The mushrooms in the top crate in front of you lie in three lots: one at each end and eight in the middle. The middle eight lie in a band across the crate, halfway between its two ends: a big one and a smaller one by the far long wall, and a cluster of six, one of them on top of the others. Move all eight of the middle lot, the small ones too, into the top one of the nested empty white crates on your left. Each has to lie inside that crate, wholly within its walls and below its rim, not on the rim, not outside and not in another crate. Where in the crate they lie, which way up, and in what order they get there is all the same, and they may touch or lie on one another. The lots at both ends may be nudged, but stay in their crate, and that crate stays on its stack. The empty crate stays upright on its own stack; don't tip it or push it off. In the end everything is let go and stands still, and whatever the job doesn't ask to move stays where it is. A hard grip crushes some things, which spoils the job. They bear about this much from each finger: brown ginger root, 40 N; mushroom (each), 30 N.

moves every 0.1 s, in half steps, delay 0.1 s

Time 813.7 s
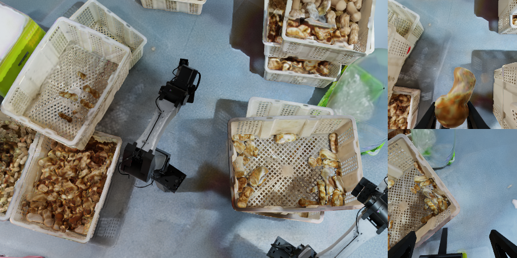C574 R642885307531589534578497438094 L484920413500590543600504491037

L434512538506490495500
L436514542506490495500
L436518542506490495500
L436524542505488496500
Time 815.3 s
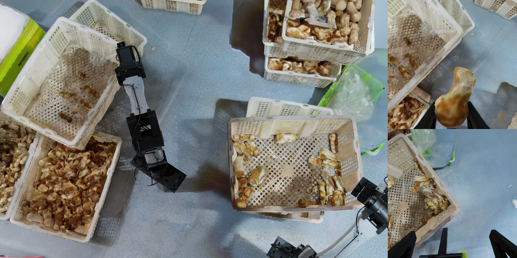C574 R642885307531589534578497438094 L434935437484590541594500535037

L428508559513482498500
L427510557513482500500
L427514555513480500500
L424516554513478498500
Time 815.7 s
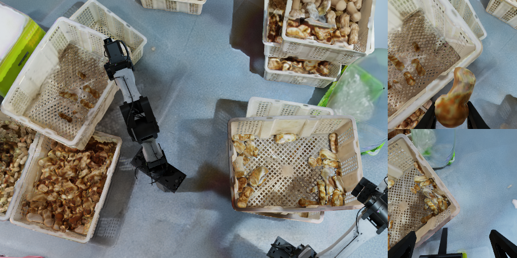C574 R642885307531589534578497438094 L422939444480589541590500544037

L422518555513478500500
L421518553512476501500
L423520552512476501500
L424522550512476501500
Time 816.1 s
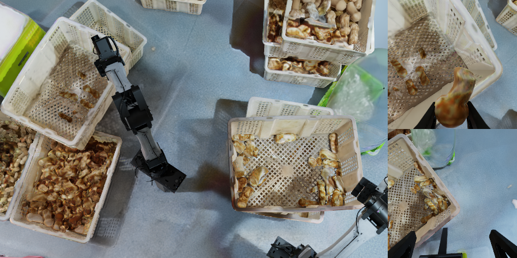C574 R642885307531589534578497438094 L411945452477589541585497553037

L421526549510476502500
L421530544510474502500
L421534544510474502500
L424538541508474503500
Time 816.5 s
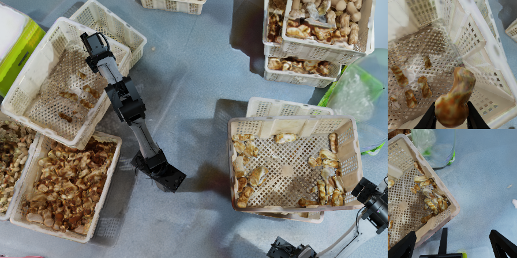C574 R642885307531589534578497438094 L399952458473588540578496562037

L426540540508474503500
L429544541509474505500
L430548538509472505500
L430552535508472503500
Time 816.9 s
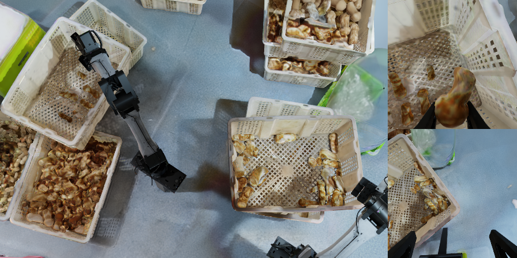C574 R642885307531589534578497438094 L391960464469587538572495570037

L434554534508474503500
L435556531506474504500
L439560529506478504500
L442564528506480504500
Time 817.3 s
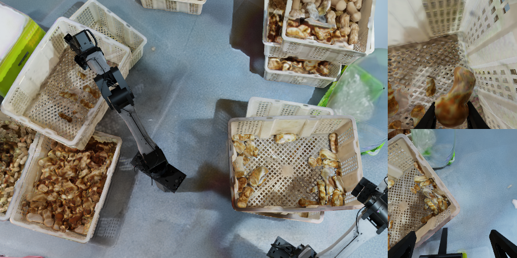C574 R642885307531589534578497438094 L381972470464586535563494578037

L447568523504484505500
L450570521504486503500
L462546514504488503500
L472542511504490503500
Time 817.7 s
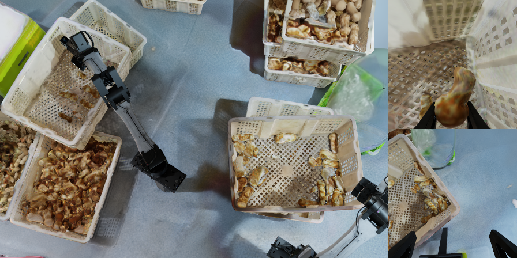C574 R642885307531589534578497438094 L374984474462586534558493581037

L477538507504492503500
L477538511504494505500
L478536506502496504500
L483534501
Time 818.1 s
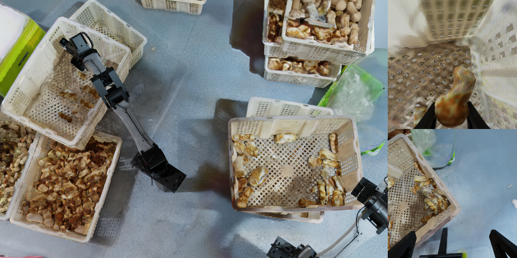C574 R642885307531589534578497438094 L373989475462586534557493582037

L484526503
L486520502502496504500
L486518502504496503500
L487518502
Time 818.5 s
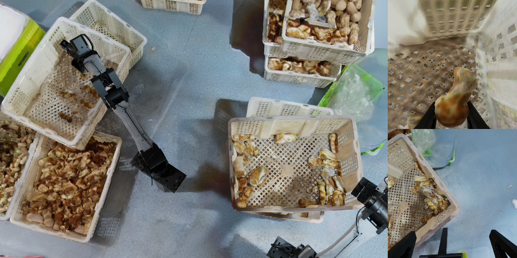C574 R642885307531589534578497438094 L372993475462586534557493582037

L487518502
L487518502504496503500
L487516502504496503500
L487512502
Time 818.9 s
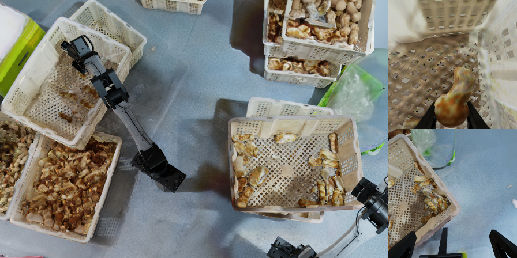C574 R642885307531589534578497438094 L372996475462586533557493582037

L487506502504496503500
L487502502504496503500
L487500502504496503500
L487500502502496504500
L489500501
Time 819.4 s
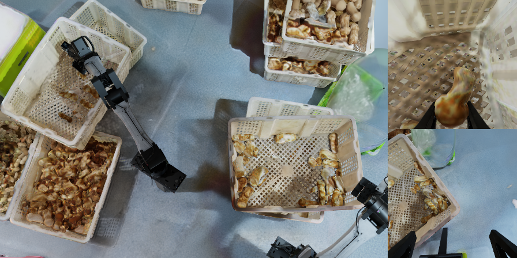C574 R642885307531589534578497438094 L372997475462586534557493582037

L491502500
L494504496
L496504497
hold
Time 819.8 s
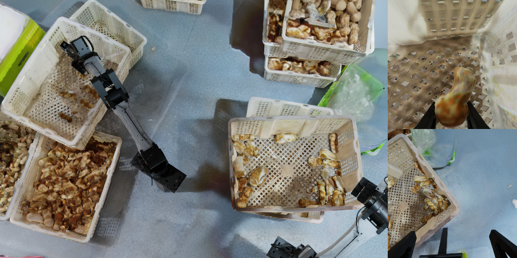C574 R642885307531589534578497438094 L371997475460585534556493583037

hold
hold
hold
L501498502502500499516
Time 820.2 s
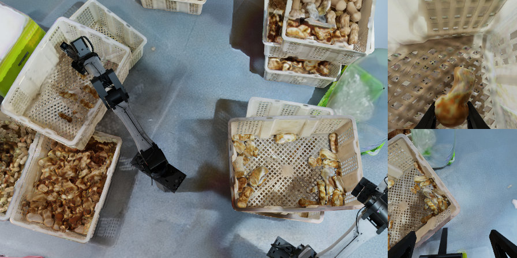C574 R642885307531589534578497438094 L371997475460585533555494583037

L501498502502500499516
L501498502500500500509
hold
hold
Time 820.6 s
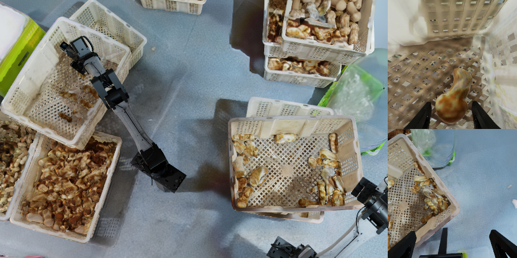C574 R642885307531589534578497438094 L370997476460585534555493583052

L504502498
L503488496
L503474496
L509446491
L512418488
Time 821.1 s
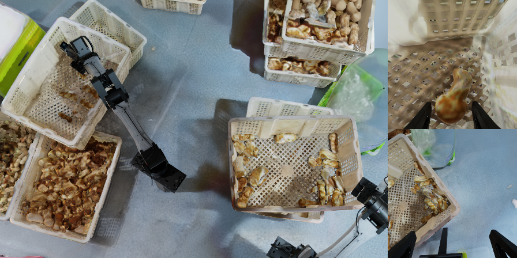C574 R642885307531589534578497438094 L371997475460586533555494583052

L523392483500504500500
L523366489506506504500
L531360490507510505500
L538370486506514504500
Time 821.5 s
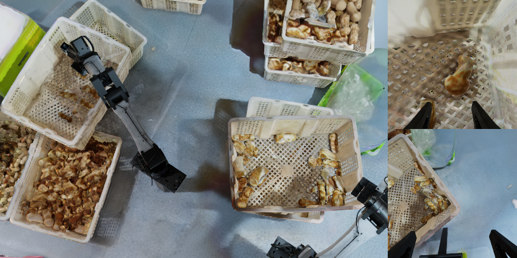C574 R642885307531589534578497438094 L374986469462587531555495583052

L550388483504520503500
L562402481501526502500
L570408480501530502500
L573408481501534502500
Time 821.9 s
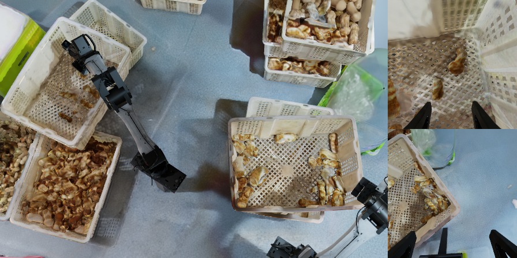C574 R642885307531589534578497438094 L381974464463588531561497579052

L575410480502536504500
L574410478502538504500
L578418474501538502500
L582422472501538502500
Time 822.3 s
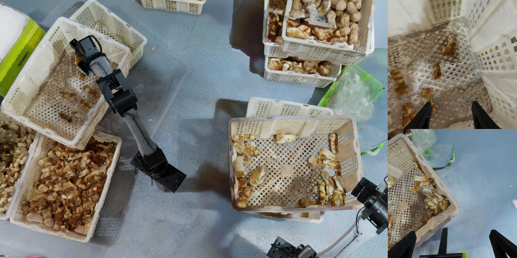C574 R642885307531589534578497438094 L391964458468588534571499570052

L585430468498538501500
L589436464498538501500
L590440461498538501500
L593444458496538502500
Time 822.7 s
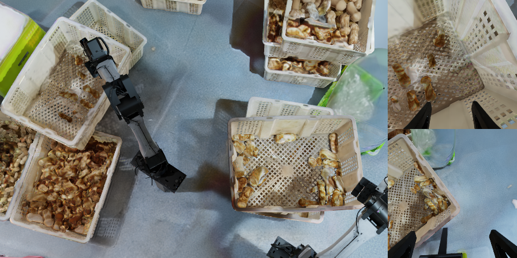C574 R642885307531589534578497438094 L401957454472588537580500560052

L593446458496538500500
L593448458496538500500
L593452453496538500500
L593456449496538500500
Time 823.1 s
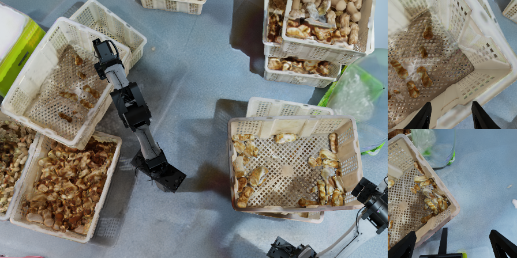C574 R642885307531589534578497438094 L413951448476589539588503547052

L595460448496538500500
L595460448496536500500
L595462448494536501500
L594464446494536501500
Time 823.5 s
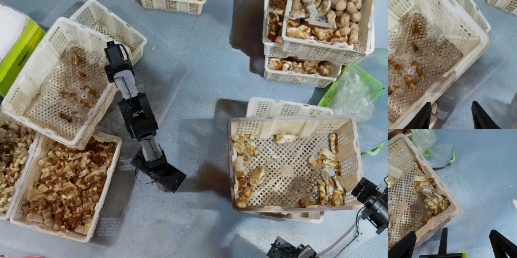C574 R642885307531589534578497438094 L427944441482590540595506531052

L592468443494536501500
L592470438494536501500
L592472438492536502500
L592472438492534502500
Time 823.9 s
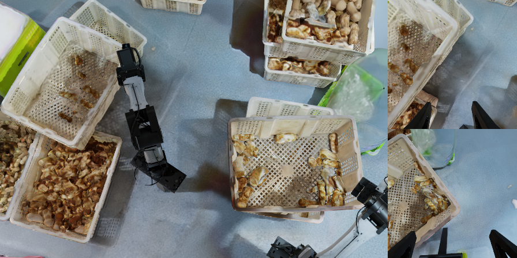C574 R642885307531589534578497438094 L440939435486590541598508516052

L590474437492534502500
L586476434492532502500
L583478432490532503500
L583480432490532503500
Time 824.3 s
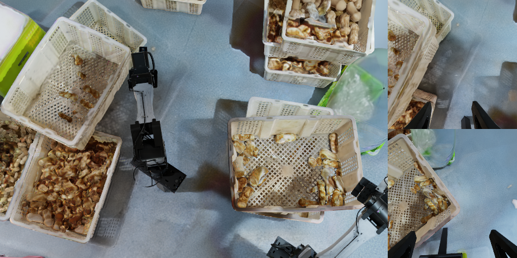C574 R642885307531589534578497438094 L454933429492590542600509499052

L580482431489530505500
L579484429489530505500
L575484429490528507500
L572484428492528506496
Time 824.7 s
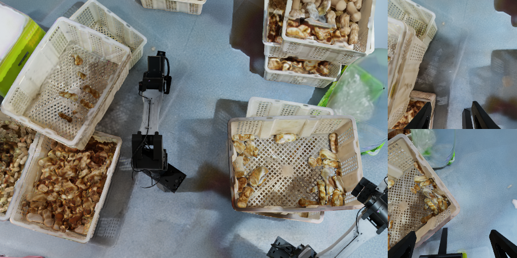C574 R642885307531589534578497438094 L468929422497591540598511482052

L570484429492526506500
L568484430492524506500
L567484432493522508500
L565480436495522507500
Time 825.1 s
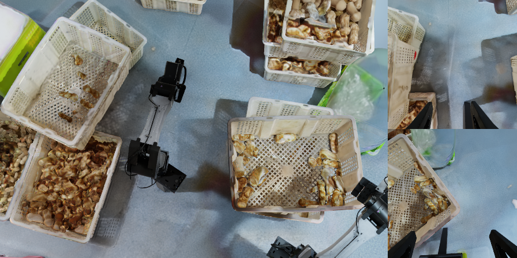C574 R642885307531589534578497438094 L481927413500593537593514465049

L565472440498520505500
L562468444500520504500
L562470444500520504500
L562474444501520506500
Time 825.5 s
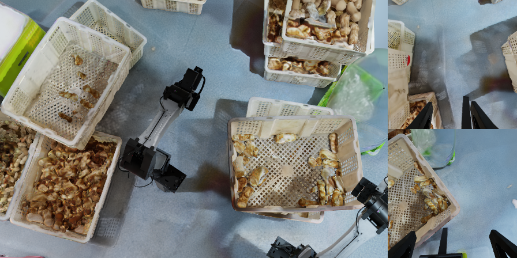C574 R642885307531589534578497438094 L494924405503593536586516451049

L562478444501518506500
L561482447499518507500
L560488449497518508500
L561490451497518508500
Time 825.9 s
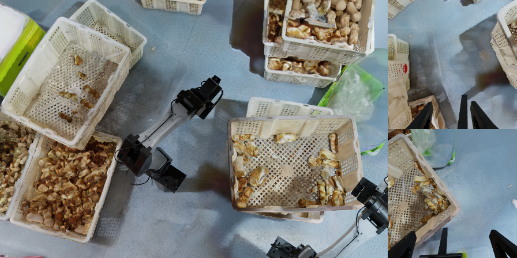C574 R642885307531589534578497438094 L507921397505593536577519440049

L561490451500520509500
L562492453502520508500
L562492453502520508500
L562494457502520508500
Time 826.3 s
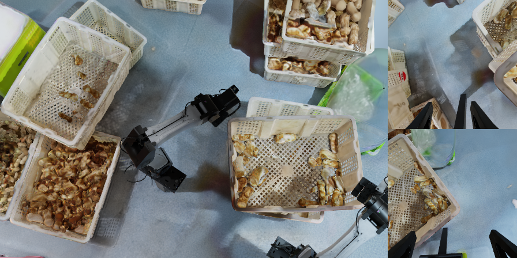C574 R642885307531589534578497438094 L521921390507594535567521429049

L562496459502520508500
L562498459502520508500
L564500458502522508500
L565502460502522508500
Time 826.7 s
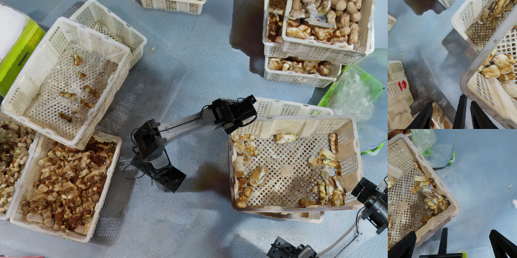C574 R642885307531589534578497438094 L534921383509594534557523421049

L566504462503522507500
L565506465503524507500
L568508465504524509500
L569510469504526509500
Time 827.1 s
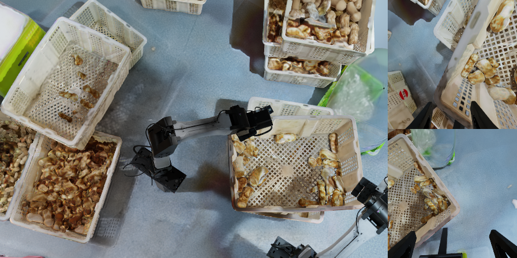C574 R642885307531589534578497438094 L547923377510594533546525415049

L572512470504528509500
L570516471504530509500
L571518473506530508500
L572522474505530506500
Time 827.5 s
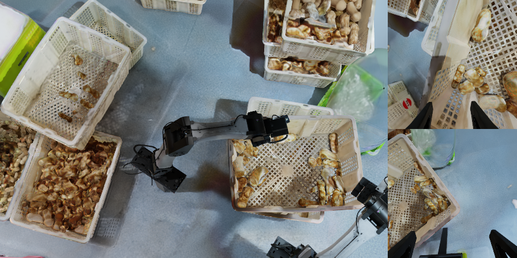C574 R642885307531589534578497438094 L560927373511594533534528410049

L572526474505532506500
L570532480505532506500
L572536483505532506500
L570542489505530506500
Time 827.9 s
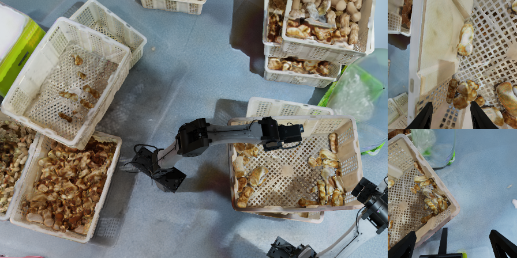C574 R642885307531589534578497438094 L573933370513594533521530407049

L567548492505528506500
L561556498504524505500
L555560500504522505500
L538538500504516503500
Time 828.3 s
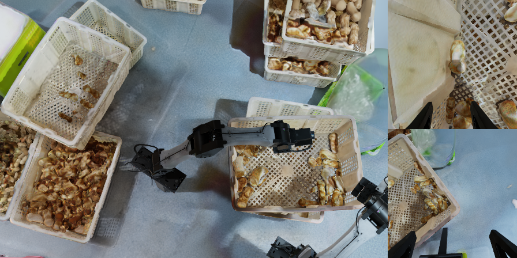C574 R642885307531589534578497438094 L583943370514593533510532406049

L532536502503514501500
L529530506502510499500
L530534508502510499500
L520528504502508499500
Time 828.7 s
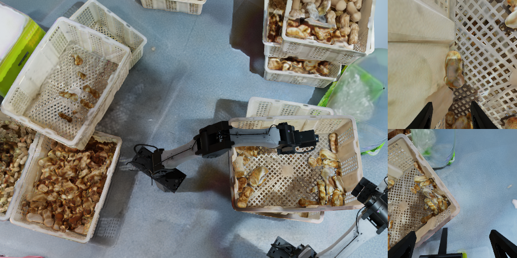C574 R642885307531589534578497438094 L588949371516593533506533406049

L512528506501506502500
L508522507
L504526509
L504526509
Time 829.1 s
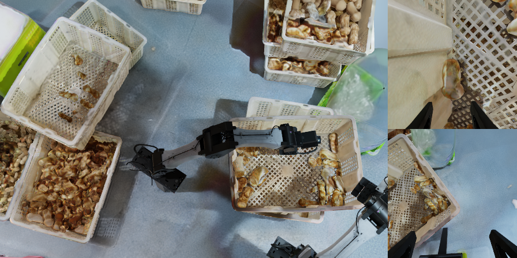C574 R642885307531589534578497438094 L590953371516593534505533406049

L503520507
L503518505
L503516505
L501518506
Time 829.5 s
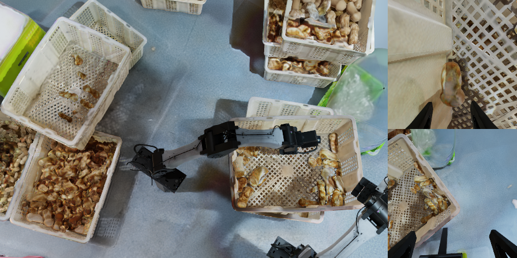C574 R642885307531589534578497438094 L591956372516593534505533406049

L497516504
L495514503
L494510501
L491510500
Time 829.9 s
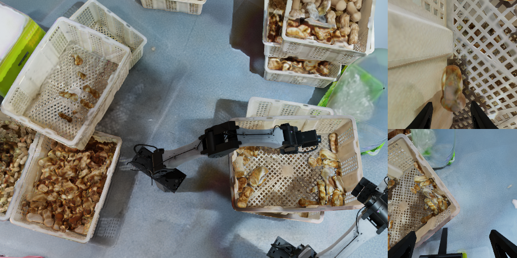C574 R642885307531589534578497438094 L592957373517592534505534406049

L491510500498504505500
L489510501498504505500
L490510498
L490510498
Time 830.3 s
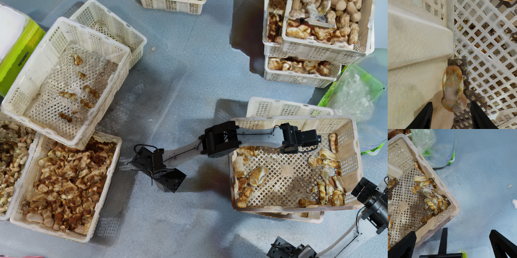C574 R642885307531589534578497438094 L592957373517592534505534406049

L491510495
L494508496
L496502497
hold
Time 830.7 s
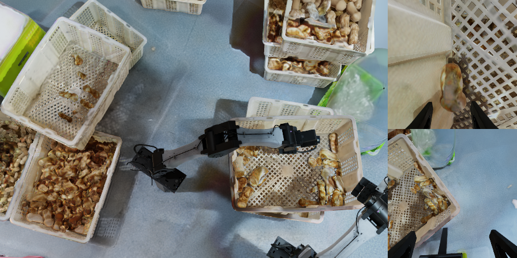C574 R642885307531589534578497438094 L591958373516593533503533406049

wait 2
L503500505
L507502510
L508502512
L511502513
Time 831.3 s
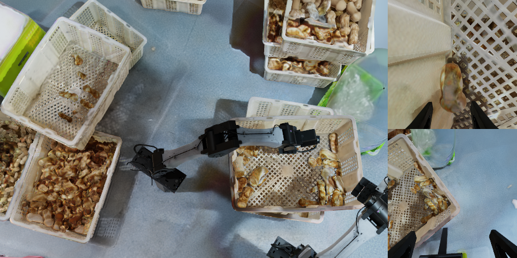C574 R642885307531589534578497438094 L590959374515593533503533406049

L515498513
L519494511
L518496509
L515500508
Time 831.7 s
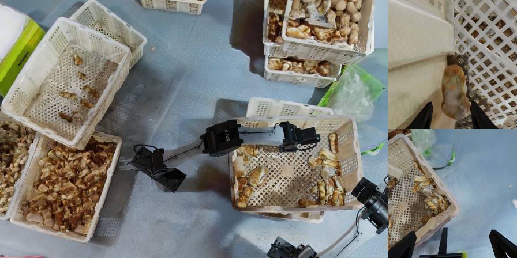C574 R642885307531589534578497438094 L591961375514593533503533406049

L515502508
L515504508
L516504510504498494500
L516502510504498494500
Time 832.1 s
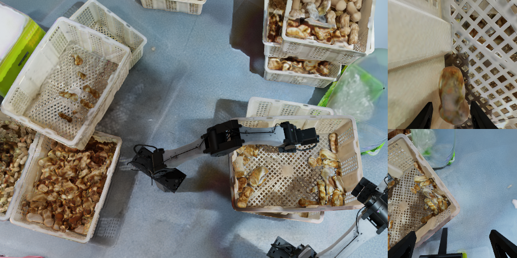C574 R642885307531589534578497438094 L591963375514594532502532405049

L516506510504498494500
L511510510504498494500
L510510511
L507514510
